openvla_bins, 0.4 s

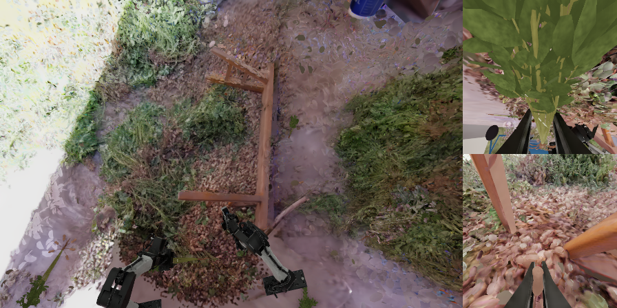R -42 354 1462, -43 -49 76, 87 -44 22, 11. L -306 579 1323, 42 41 81, -3 -88 47, 30. Camera 1520, 0 -45 -89

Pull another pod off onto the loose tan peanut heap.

128 127 128 129 128 127 22 128 128 128 128 128 128 1
